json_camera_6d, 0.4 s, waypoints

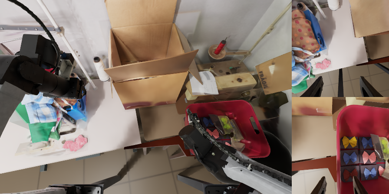R 217 168 634, 12 -14 98, 98 -14 -13, 45. L -260 -19 498, 1 14 99, 100 5 -2, 62. Camera 850, 0 -45 -89
{"right": {"position": [0.217, 0.168, 0.634], "rotation": [-0.154, -0.981, -0.119, 0.981, -0.138, -0.135], "gripper": 0.045}, "left": {"position": [-0.260, -0.019, 0.498], "rotation": [0.052, -0.989, 0.136, 0.999, 0.050, -0.020], "gripper": 0.062}}

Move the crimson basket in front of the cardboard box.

{"right": {"position": [0.223, 0.180, 0.670], "rotation": [-0.160, -0.980, -0.117, 0.980, -0.142, -0.142], "gripper": 0.045}, "left": {"position": [-0.260, -0.018, 0.499], "rotation": [0.052, -0.989, 0.137, 0.999, 0.050, -0.020], "gripper": 0.062}}
